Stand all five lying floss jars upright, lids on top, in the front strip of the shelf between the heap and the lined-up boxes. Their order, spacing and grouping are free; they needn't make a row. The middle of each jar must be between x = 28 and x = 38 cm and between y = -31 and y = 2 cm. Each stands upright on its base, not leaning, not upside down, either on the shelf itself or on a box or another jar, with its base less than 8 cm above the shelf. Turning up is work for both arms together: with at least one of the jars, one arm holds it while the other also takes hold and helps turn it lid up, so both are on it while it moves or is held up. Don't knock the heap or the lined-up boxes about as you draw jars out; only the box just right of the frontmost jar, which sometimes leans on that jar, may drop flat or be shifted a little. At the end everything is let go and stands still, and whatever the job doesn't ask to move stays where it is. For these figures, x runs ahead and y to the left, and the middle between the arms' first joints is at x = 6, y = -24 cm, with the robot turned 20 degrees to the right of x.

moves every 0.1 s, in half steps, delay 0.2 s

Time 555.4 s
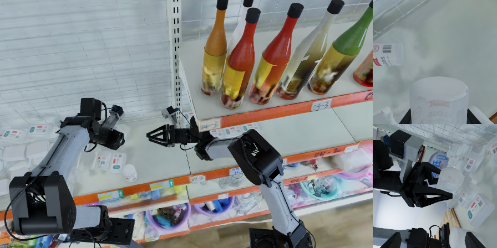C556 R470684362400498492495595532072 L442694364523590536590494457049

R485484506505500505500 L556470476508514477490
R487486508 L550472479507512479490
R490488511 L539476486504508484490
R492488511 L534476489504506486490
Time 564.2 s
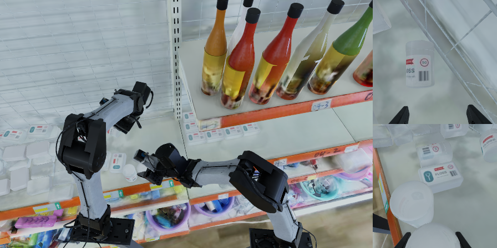C556 R462709340420555522527500596049 L438704390454585525540495592065

L468522471486498512500
L470522471486498512500
L470522469486498514500
L470520469486498514500
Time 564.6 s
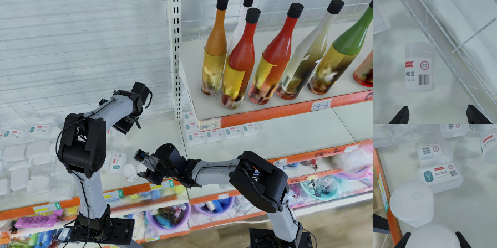C556 R462709340420555522527500596049 L437705390454585525539494592065

L474516474488498512500
L478508483490498511500
L486500488493500507500
L493498493
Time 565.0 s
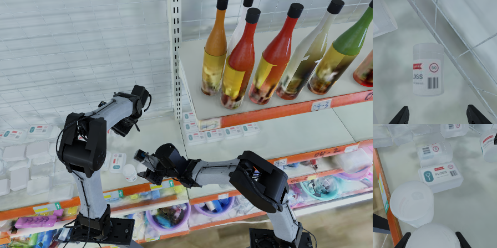C556 R462709340420555522527500596049 L434708387451585520538500592065

L499498496
hold
hold
hold
